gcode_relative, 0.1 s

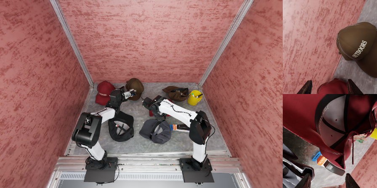R 297 -115 148, 30 -44 -85, 58 -62 52, 45. L 486 189 201, 95 -20 -24, -30 -37 -88, 48. Camera -117 60 890, 63 -1 -77, 1 -100 1

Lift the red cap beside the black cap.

T1 G91 G1 X0.0 Y7.2 Z-1.4 A-1.7 B0.9 C3.8 S45.7
